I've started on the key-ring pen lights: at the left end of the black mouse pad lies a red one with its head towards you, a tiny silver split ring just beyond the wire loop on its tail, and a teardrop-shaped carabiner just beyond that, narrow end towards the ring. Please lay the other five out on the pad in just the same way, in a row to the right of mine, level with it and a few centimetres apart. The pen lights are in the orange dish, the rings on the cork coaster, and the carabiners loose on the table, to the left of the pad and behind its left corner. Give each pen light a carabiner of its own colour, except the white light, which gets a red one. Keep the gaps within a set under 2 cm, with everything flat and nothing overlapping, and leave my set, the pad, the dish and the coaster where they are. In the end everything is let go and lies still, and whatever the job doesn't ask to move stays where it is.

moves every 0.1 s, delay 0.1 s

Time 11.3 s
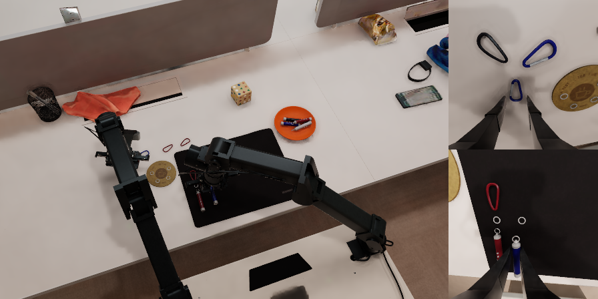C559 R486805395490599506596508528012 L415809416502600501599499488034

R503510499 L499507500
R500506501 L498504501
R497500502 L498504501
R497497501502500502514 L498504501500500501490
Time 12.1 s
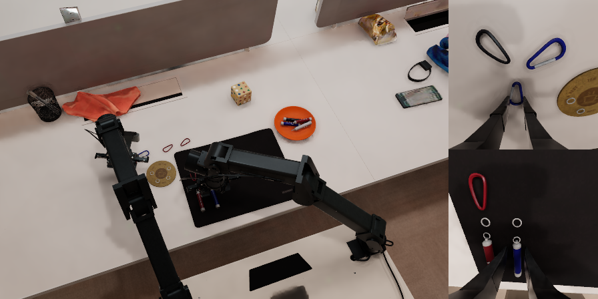C559 R487810394492600506596506529024 L414811416500600501599500488023

L502504500499500499493
L502504500499500499493
L502505500
L502504500
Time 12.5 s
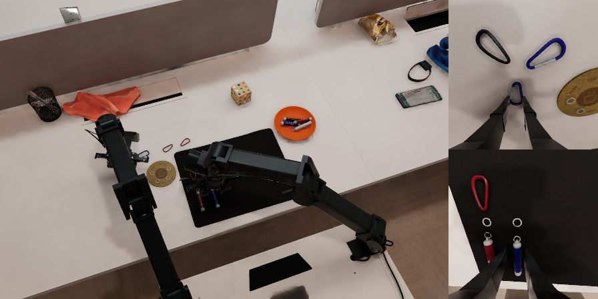C559 R487809394493599507596505529024 L414811416500600501599500488022

L502504500
L502504500
L502504500
R500491500 L502495500500500500489
R500482500 L502485500
R509477506500495499500 L510478500499511500490
R518479513500489498500 L516474501499521500490
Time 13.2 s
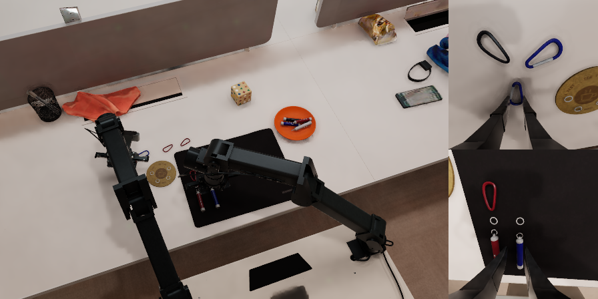C559 R486805395492599507595505530024 L414809416500600501599500486022

R534483529500479497500 L534483500499541500490
R544485542500472498500 L546491499499555501490
R549491550501468498500 L552492504501563501490
R549495549501466499500 L552489509504564501490
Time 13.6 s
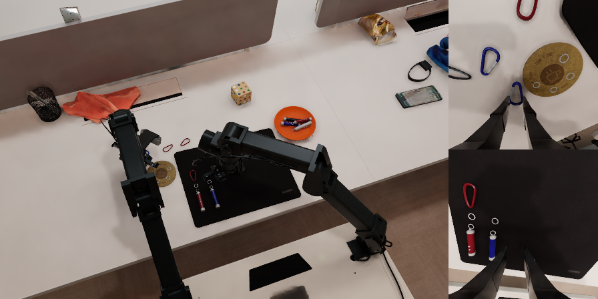C559 R501800406496600505586500552024 L428805415502600497579496439022

R548496547500465499500 L550492506502564501490
R548496547500464499500 L550493505502565501490
R550497547500464499500 L550493504502565501490
R550497546499464499500 L551492504502565501490
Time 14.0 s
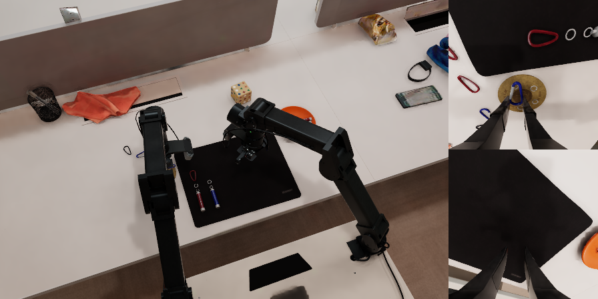C559 R521800425499600503558498581024 L449805416502600496510496401022

R550497547499464499500 L551493504502564500490
R550497545499464499500 L551495503501564500490
R551500545498464499500 L548500502501563500490
R551502544497464498500 L545504502501561500490
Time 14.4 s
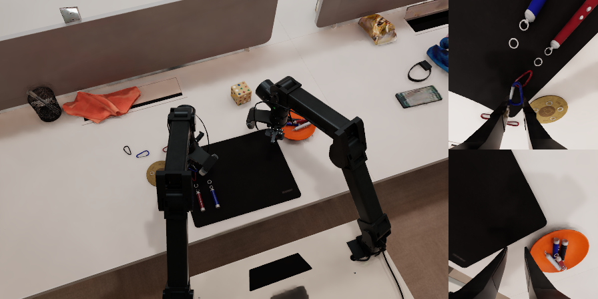C559 R542799444500600502521498598024 L469804417502600496435498424022

R549502542497465498500 L529509501500544500490
R547502539497465499500 L514510501500527500490
R533502526497473499500 L502507501501512501490
R520502513497482499500 L500504501501505501490
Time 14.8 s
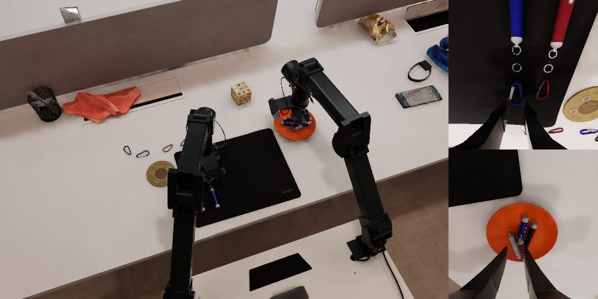C559 R560799461501600501482499598024 L480808418501600496407500464022

R505501501497490500500
R501501498498495501500 L499497502
R500501498 L499497501
R500500498 L499497500
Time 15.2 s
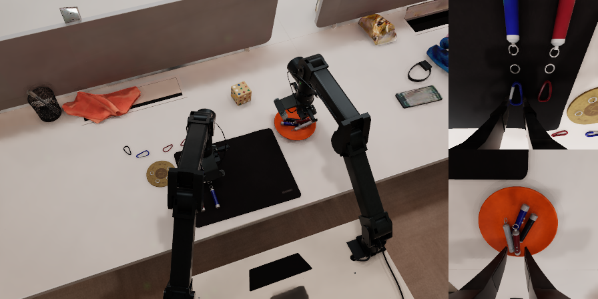C559 R564800462503600499470502595024 L480810418501600496406500466022

R499499499 L499497500
R499498499 L499496500
R499497500 L499496500
R499498499 L499497500
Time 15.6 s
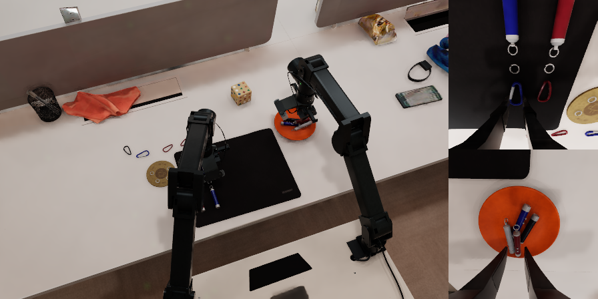C559 R564800462502600498470502595024 L480810418501600496406499467022

L499498500
L500498501
hold
hold
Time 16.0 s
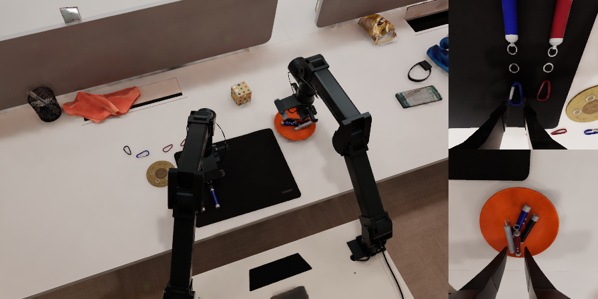C559 R564800462501600498470502595024 L480809418500600496406499467022

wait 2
L500501500
L500503500
L500503500500500500514
L500502500500500500510
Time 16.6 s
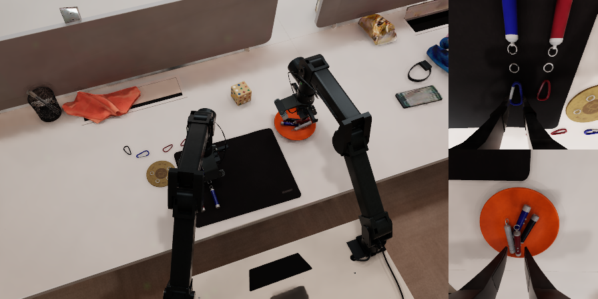C559 R564800462501600498470502595024 L480809418500600496406499467023

L500495500500499500506
L499489500
L493486499500485500500
L487486498500471500500
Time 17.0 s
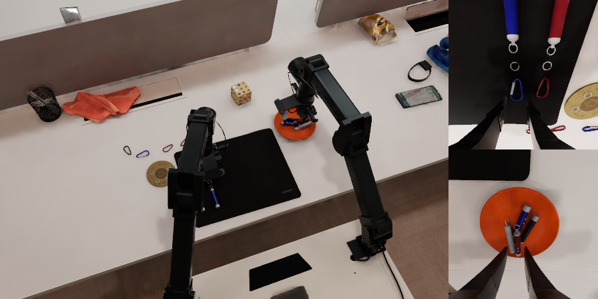C559 R564800462501600498470502595024 L480807418500600496406499465032

L477490497500454501500
L471494497500443501500
L468498496500438501500
L468499497500436501500
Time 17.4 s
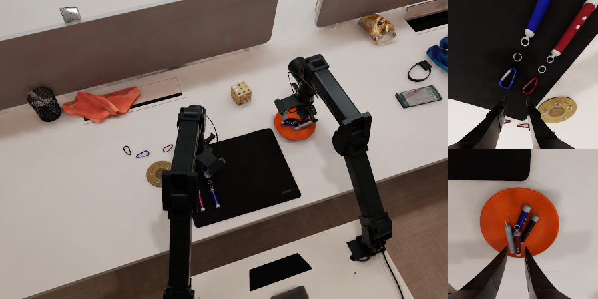C559 R564800462501600498470502595024 L472804417500600496439497421032

L469499498501436501500
L470499498501436501500
L470500498501436500494
L469500498501436500494
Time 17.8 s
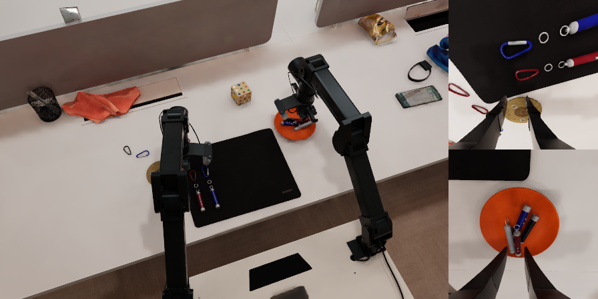C559 R564800462501600498470502595024 L460804415500600497513497401031

L469499498501436500494
L470499498501437500500
L470500498501437500500
L470502498501436500500
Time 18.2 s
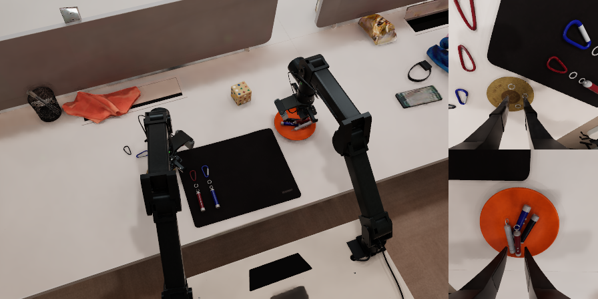C559 R564800462501600498470502595024 L448804414500600497579498439024

L471504498501437500500
L473507499501438500500
L481508500501454500500
L489507501501469499500
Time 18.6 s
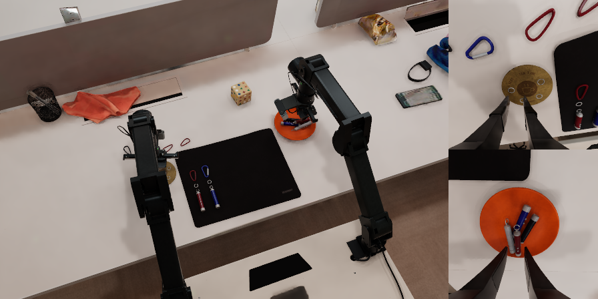C559 R564800462501600498470502595024 L437804412499600498600501508024

L496505502500484499500
L499504501500493499500
L499504500
L499503501
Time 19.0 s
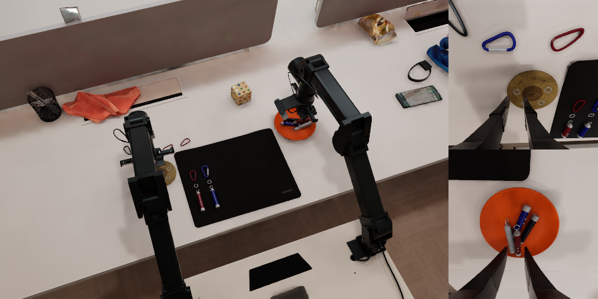C559 R564800462501600498470502595024 L436805412500600498596501527024

L499502502
L499502501
L499502501
L499502500
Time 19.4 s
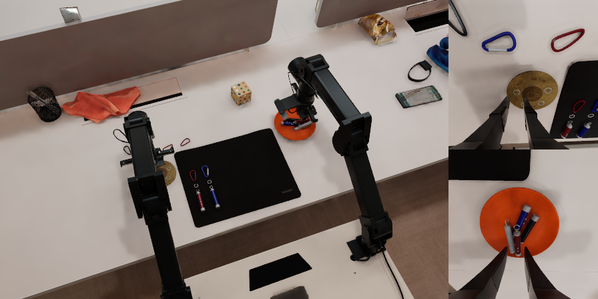C559 R564800462501600498470502595024 L436805412500600499596500528024

hold
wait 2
L500507500
L500513499
L500514499
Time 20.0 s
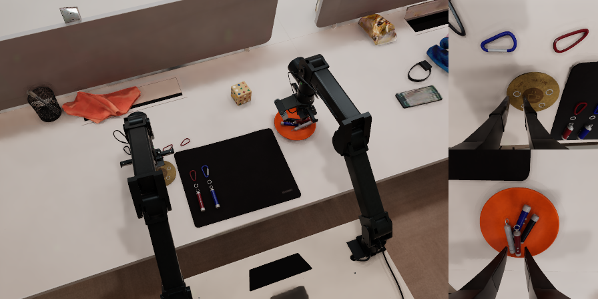C559 R564800462501600498470502595024 L435807412500600499596500528024

L500511500
L500507501
L500506501
L500506501500500501491
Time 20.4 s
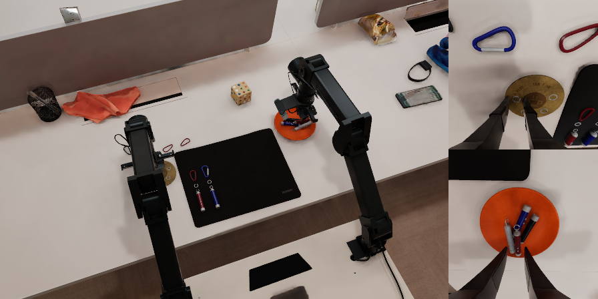C559 R564800462501600498470502595024 L435810412500600499596500528024

L500506501500500500491
L499507501500500501487
L499507500500500500492
L500507500
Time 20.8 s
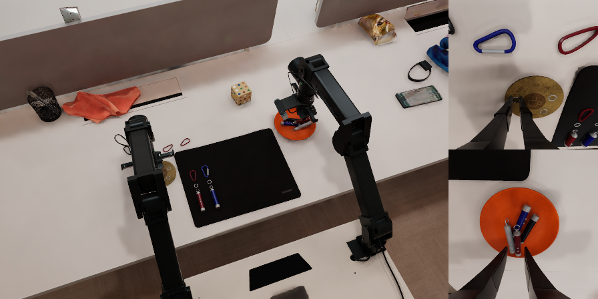C559 R564800462501600498470502595024 L435810412500600500596500529012

L500507499
L500507499
L500507500
L500507499
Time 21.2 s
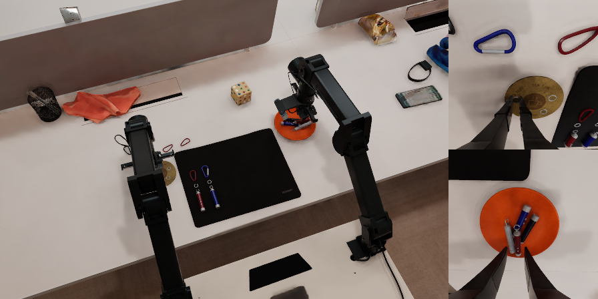C559 R564800462501600498470502595024 L435810412500600500596500529012

L500507499
L500507500
L500507499
R499505500 L500499499499500500494
R498510500500499500500 L500491499499500500494
R497515500 L510486498499500500494
R498516501 L520482497
R499511502 L544485496
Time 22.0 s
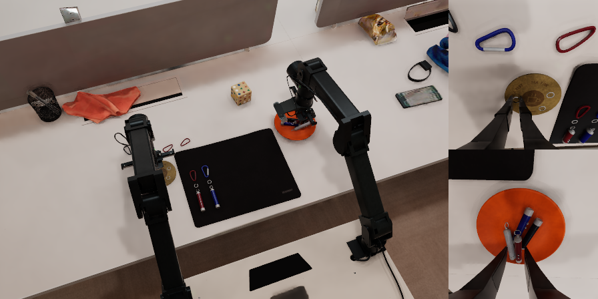C559 R563804461502600497469503595024 L437808412500600499596500529012

R499506503 L561489496
R499502502501500500489 L571494496
R500501501500500500489 L571496497
R500500500500500500480 L569497496
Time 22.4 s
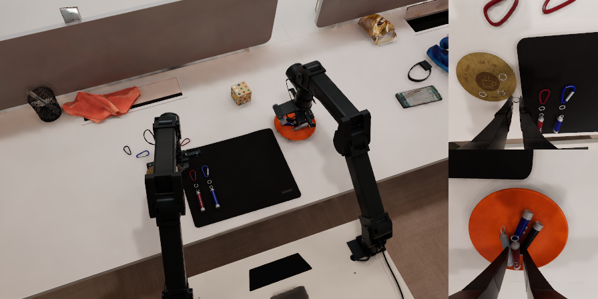C559 R563807462501600498469502595017 L460805410501600498596500527012

R500499500500500500485 L568498496
R500492500500500500488 L564501496
R500485500500500500489 L560504496
R500483499499500499489 L539508498
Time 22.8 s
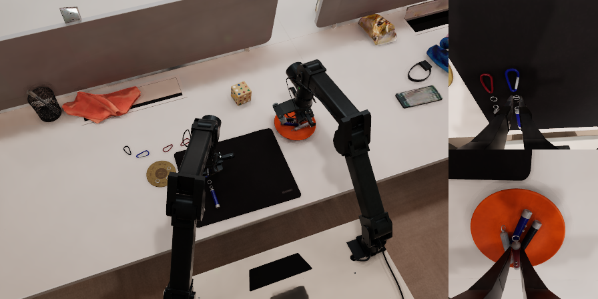C559 R563804462501600499469501595012 L487806408501600499596500527012

R501486497 L521510499
R497492490497500499490 L504508501
R493495486 L499506501
R491497488 L499503500
